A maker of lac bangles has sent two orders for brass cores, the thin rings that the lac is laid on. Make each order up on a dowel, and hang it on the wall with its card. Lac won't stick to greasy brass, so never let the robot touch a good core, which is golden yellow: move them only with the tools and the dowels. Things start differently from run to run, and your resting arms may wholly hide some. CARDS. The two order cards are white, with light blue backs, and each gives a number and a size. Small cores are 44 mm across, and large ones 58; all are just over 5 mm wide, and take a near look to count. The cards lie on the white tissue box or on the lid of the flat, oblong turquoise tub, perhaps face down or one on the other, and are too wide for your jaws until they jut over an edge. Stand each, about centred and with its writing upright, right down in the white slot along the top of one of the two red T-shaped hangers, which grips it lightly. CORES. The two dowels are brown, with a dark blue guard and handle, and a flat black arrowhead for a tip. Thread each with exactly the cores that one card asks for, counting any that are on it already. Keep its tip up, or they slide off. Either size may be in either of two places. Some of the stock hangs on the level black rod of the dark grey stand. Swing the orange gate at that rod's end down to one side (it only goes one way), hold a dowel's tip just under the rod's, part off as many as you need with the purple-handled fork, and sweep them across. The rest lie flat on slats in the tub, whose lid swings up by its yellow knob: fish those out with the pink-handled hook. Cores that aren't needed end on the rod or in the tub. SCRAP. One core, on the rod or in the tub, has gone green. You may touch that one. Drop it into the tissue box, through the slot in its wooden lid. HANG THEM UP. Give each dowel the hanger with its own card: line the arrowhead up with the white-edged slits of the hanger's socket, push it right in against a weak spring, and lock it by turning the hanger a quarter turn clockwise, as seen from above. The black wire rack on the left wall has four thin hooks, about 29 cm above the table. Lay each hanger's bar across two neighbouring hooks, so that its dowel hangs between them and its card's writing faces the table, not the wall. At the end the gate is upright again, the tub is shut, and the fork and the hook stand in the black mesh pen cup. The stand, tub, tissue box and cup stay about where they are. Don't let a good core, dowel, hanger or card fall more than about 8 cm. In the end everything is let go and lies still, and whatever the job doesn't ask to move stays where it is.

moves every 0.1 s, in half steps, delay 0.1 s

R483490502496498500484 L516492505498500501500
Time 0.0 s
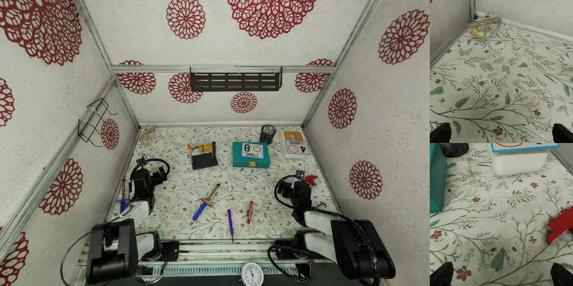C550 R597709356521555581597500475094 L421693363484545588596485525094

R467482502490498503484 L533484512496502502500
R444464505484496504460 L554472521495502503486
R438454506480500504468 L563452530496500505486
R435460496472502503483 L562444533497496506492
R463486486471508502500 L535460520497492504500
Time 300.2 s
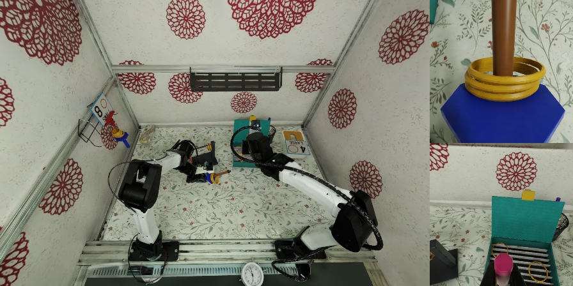C550 R538653385494540591600500506012 L485707358561579496495498400019

R484468418501512502490
R488466430502510504490
R492462434502514504490
R496458441505514504490
R496454441505514504490
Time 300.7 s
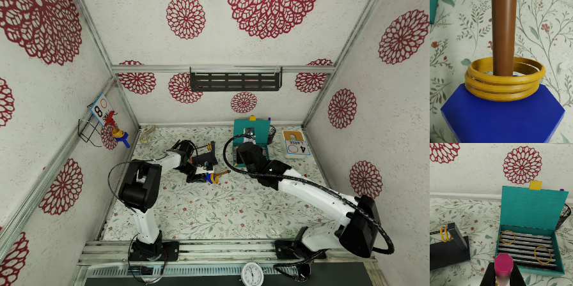C550 R531652372495542590600499506012 L485707358561579496495498400019

R496452446505512506490
R504452455505514506490
R513456468507514505490
R515460472506512503490
R514464475506510503490
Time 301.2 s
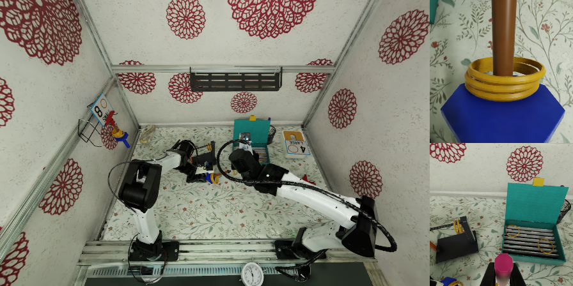C550 R526650364496542591600499505012 L485707358561579496495498400019

R509462475506510503490
R508460476507508505490
R508460477507510505490
R508464477506508503490
R509464479506508503490
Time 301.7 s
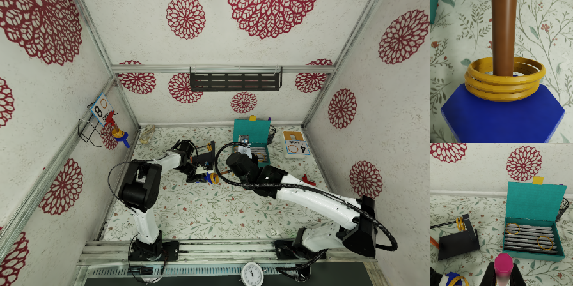C550 R525649361496542591600499504012 L485707358561579496495498400019

R512468485505508504490
R515470490505508504490
R516470492506508503490
R514470493505508502490
R514470493505508502490
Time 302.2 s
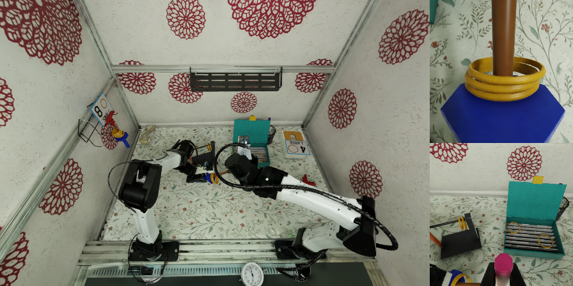C550 R525648360497542591600500504012 L485707358561579496495498400019

R512472493505506502490
R512482496504504503490
R510492497
R505494497
R502496499
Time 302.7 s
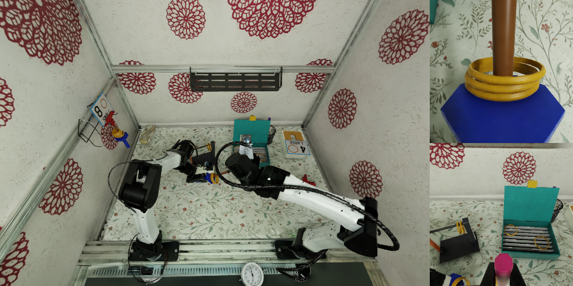C550 R526645359499540592600501501012 L485707358561579496495498400019

hold
hold
hold
hold
hold
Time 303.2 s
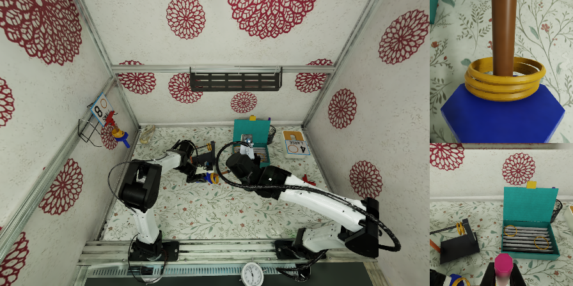C550 R526644359499540592600501501012 L485707358561579496495498400019

hold
hold
hold
hold
hold
